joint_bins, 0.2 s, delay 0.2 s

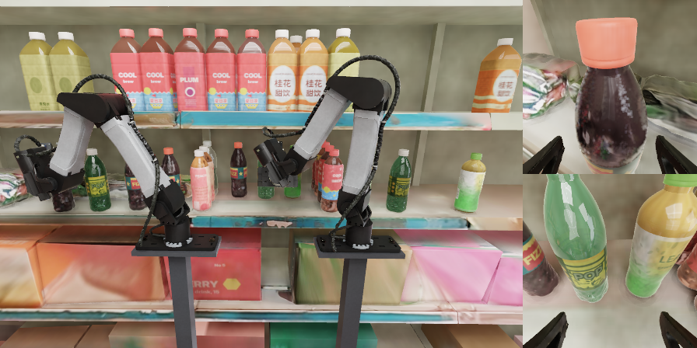R joints 57 86 26 23 53 30, 284 -35 104, 94 -2 -35, -2 -100 1, 86. L joints 80 120 57 47 53 13, 219 685 120, 89 44 -16, 44 -90 -2, 86. Camera -654 8 391, 96 1 -28, 1 -100 0

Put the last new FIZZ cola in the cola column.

124 62 125 49 110 123 236 128 129 128 131 128 126 121
